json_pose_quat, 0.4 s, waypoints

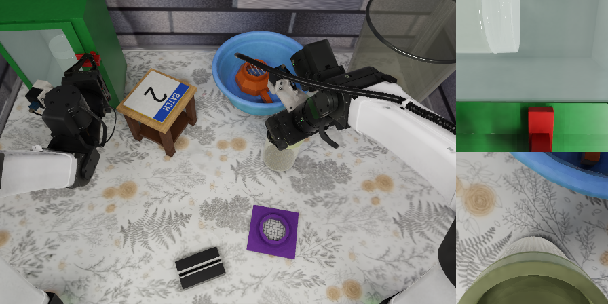R 379 -141 130, 33 19 -92, 50 -87 0, 81. L 493 278 196, 99 12 -2, 2 0 100, 41. Camera -3 -2 709, 49 -2 -87, 0 -100 2
{"right": {"position": [0.379, -0.141, 0.130], "rotation": [0.051, -0.947, -0.252, -0.190], "gripper": 0.081}, "left": {"position": [0.493, 0.278, 0.196], "rotation": [0.463, 0.473, 0.534, 0.526], "gripper": 0.041}}

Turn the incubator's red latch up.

{"right": {"position": [0.380, -0.141, 0.128], "rotation": [0.052, -0.947, -0.252, -0.192], "gripper": 0.050}, "left": {"position": [0.499, 0.277, 0.200], "rotation": [0.465, 0.475, 0.532, 0.524], "gripper": 0.040}}
